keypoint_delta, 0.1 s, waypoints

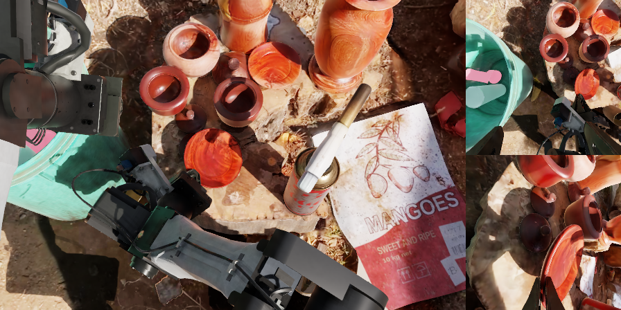R -69 755 245, 23 60 77, 68 -66 31, 7. L -188 533 272, 8 90 43, 99 -3 -13, 80. Camera 806, 0 94 35, 100 0 0

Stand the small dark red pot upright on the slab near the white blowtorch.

R525495461488498503474506504 L524521526488504495503501493
